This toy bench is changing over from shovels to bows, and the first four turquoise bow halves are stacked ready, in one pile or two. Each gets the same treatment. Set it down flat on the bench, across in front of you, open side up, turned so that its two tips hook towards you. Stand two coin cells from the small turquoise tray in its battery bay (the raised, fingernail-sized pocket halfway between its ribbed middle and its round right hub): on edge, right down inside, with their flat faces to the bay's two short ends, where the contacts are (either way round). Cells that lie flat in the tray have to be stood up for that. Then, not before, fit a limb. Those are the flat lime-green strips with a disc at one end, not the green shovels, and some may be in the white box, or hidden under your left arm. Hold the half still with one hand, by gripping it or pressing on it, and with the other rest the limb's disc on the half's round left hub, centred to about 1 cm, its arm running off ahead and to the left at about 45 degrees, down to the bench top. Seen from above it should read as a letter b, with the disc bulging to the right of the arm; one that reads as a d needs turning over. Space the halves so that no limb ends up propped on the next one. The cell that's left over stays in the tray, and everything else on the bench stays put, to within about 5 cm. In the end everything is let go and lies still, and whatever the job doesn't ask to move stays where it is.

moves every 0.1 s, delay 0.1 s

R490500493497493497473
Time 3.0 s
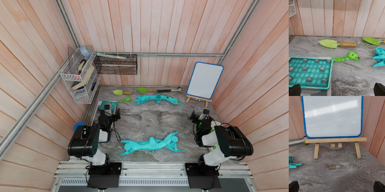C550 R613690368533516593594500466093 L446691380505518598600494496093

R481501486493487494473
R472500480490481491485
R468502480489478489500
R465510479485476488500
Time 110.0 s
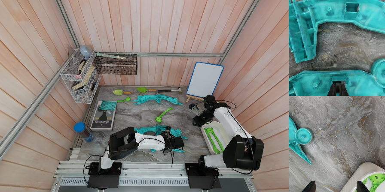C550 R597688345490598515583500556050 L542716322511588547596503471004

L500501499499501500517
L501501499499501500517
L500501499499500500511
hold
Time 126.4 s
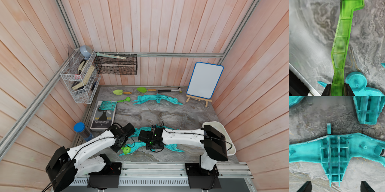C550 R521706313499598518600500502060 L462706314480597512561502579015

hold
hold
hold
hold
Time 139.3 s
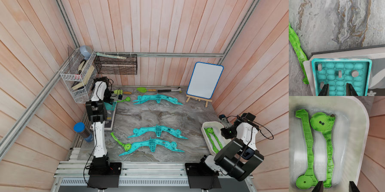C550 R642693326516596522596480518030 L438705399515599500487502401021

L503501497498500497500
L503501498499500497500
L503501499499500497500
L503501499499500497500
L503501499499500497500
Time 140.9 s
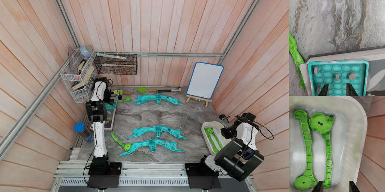C550 R643693326517596523596479518030 L439705398518598499487501401021

R499547498 L502511501
R500545500 L502508502
R501541501 L502507502
R501534500 L502505502
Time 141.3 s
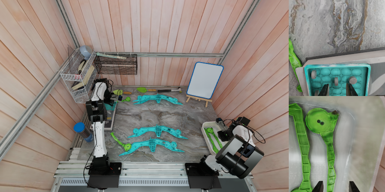C550 R643706326516596522596480518030 L439708398518598498487500401021

R501528500 L502504502
R499525499 L502503502
R497524497 L503503502
R496523496498500502500 L503503501
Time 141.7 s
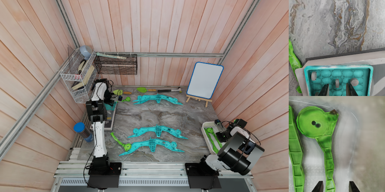C550 R644711327518595524596478518030 L439709398518598498487501401021

R495522495497500502500 L503504501
R495521495497500503500 L503503501
R494520494497500503500 L503502501
R493519493497501503500 L503504501
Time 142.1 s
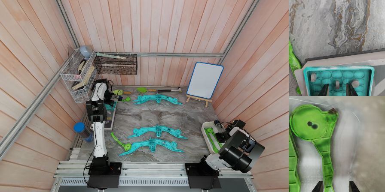C550 R645714328518595524596477518030 L439709398518598498487500401021

R492519493497500503500 L503505500
R492517492497501503500 L502502501
R493516492497501503500 L502499502
R492514492497501504500 L502497503
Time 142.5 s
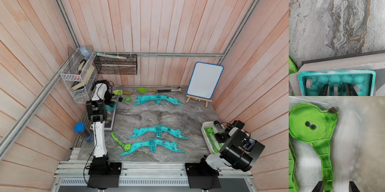C550 R645716328519595524596476518030 L439711398518598497487499401021

R492513492497501504500 L502497503
R491513491497501504500 L501497503
R491513492497500504500 L501497503
R492511493497500504500 L501497503
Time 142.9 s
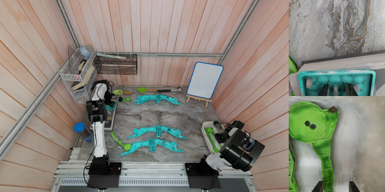C550 R645716327519595524596476517030 L439711398518598497487499401021

R493510493497500504500 L501497503
R493510494497500503500 L501497503
R492510494497500503500 L500497502
R492510494497500503500 L500497502
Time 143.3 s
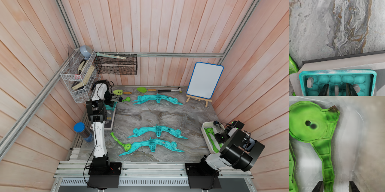C550 R645716327519595524596476517030 L439711398518598498488500401021

R493510493497500504500 L500497501
R493510493497500503500 L500497500
R493510493497500503500 L500497498
R493510493497500503500 L500497498
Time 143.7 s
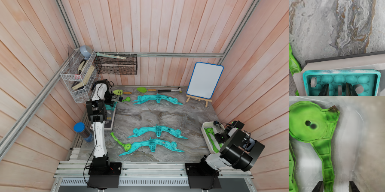C550 R645716327519595524596476517030 L439711399518598499487501401021

R493510493497500504500 L500497498
R493510493497500504500 L500497498
R493505494497500503500 L502496497
R494502495497500503500 L502495497
R494501495497500503500 L502495497
R495498495497500503500 L501495497
R496495496498500503500 L500495498
R496492496498500503500 L500496498
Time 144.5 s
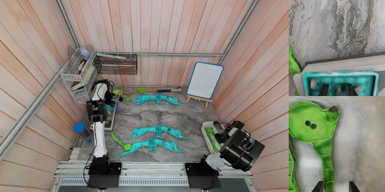C550 R644717327518596523596477517030 L440711399518598499487501401021

R496493496 L500497498
R498493499 L500498498
R500492502 L500498498
R501491503 L500498499
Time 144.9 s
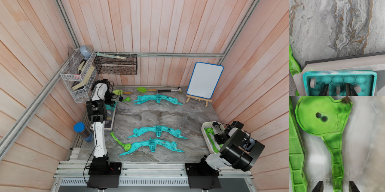C550 R642717325515597520597481518030 L440710398518598499487501401021

R501492503
R501492503
R501492503
R501492503
